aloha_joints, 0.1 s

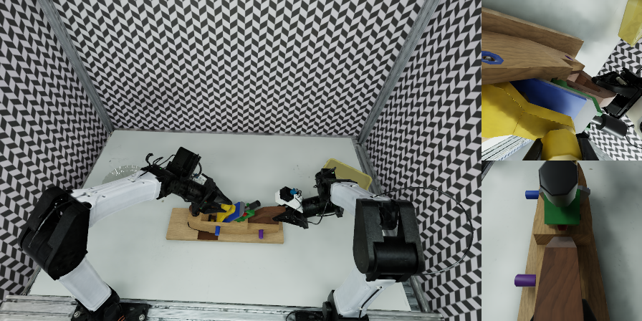R joints 0 98 55 -45 -61 -88, 281 -156 97, 0 86 -50, 100 -1 -1, 22. L joints -30 97 65 -27 44 -68, 284 5 135, -3 -79 -61, 44 -56 70, 27. Camera -110 -51 817, 65 2 -76, 4 -100 1
[-0.526, 1.694, 1.143, -0.464, 0.771, -1.192, 0.29, 0.003, 1.706, 0.958, -0.783, -1.056, -1.540, 0.23]

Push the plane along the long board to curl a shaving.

[-0.514, 1.683, 1.116, -0.427, 0.780, -1.235, 0.00, 0.003, 1.706, 0.958, -0.784, -1.056, -1.540, 0.00]
